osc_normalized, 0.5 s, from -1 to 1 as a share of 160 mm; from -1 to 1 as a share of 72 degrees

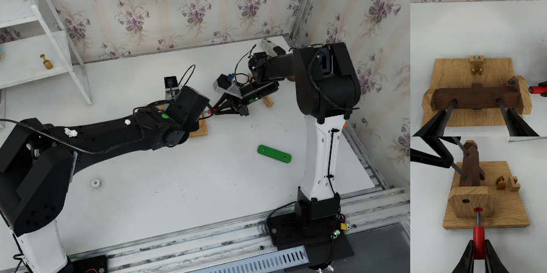R 388 -159 51, 4 86 -51, 100 -6 -2, 14. L 353 -26 103, 75 -5 -66, -6 -100 1, 72. Camera -115 -8 712, 52 -12 -84, -21 -98 0

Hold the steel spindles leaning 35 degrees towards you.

[0.009, 0.027, 0.002, 0.000, 0.000, 0.000, 1.00, 0.002, 0.000, 0.000, 0.001, -0.002, 0.001, 0.35]
